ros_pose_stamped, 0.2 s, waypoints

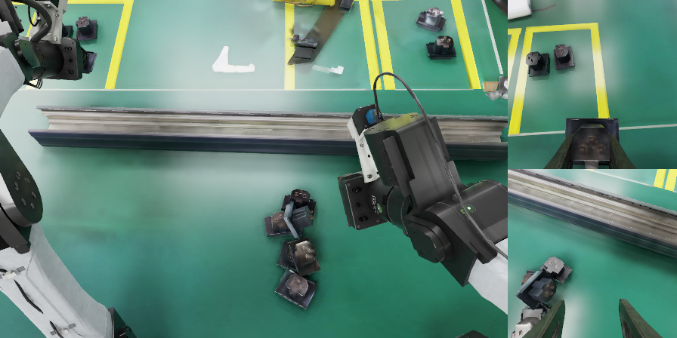R 252 -110 130, 53 20 -82, 32 -95 -3, 53. L 514 390 114, 70 -3 -71, -7 -100 -2, 32. Camera -5 1 699, 44 7 -89, 4 -100 -6
right_pose: {position: {x: 0.2518, y: -0.1097, z: 0.1296}, orientation: {x: -0.943, y: -0.152, z: -0.291, w: 0.061}}
right_gripper: {position: 0.0528}
left_pose: {position: {x: 0.5139, y: 0.3896, z: 0.1137}, orientation: {x: 0.924, y: -0.038, z: 0.381, w: 0.003}}
left_gripper: {position: 0.0319}

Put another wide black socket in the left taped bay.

right_pose: {position: {x: 0.2164, y: -0.0975, z: 0.1234}, orientation: {x: -0.944, y: -0.138, z: -0.295, w: 0.055}}
right_gripper: {position: 0.0530}
left_pose: {position: {x: 0.5447, y: 0.4223, z: 0.1114}, orientation: {x: 0.919, y: -0.020, z: 0.393, w: 0.000}}
left_gripper: {position: 0.0000}
